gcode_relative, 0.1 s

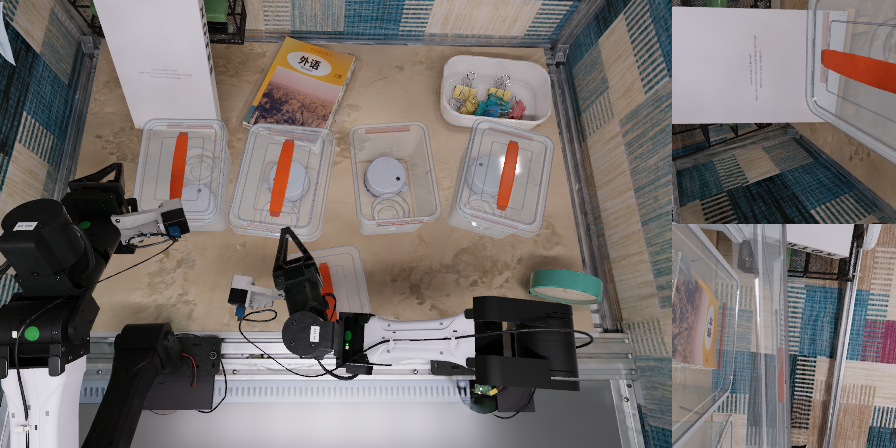R 186 66 199, 96 28 -7, 4 10 99, 10. L 239 307 282, 87 0 -50, -50 0 -87, 62. Camera 1 3 877, 30 -2 -96, 0 -100 3

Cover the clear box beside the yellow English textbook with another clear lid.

T1 G91 G1 X3.1 Y0.7 Z-3.8 A0.0 B0.0 C0.0 S0.0
T2 G91 G1 X0.0 Y0.0 Z0.0 A0.0 B0.0 C0.0 S62.1
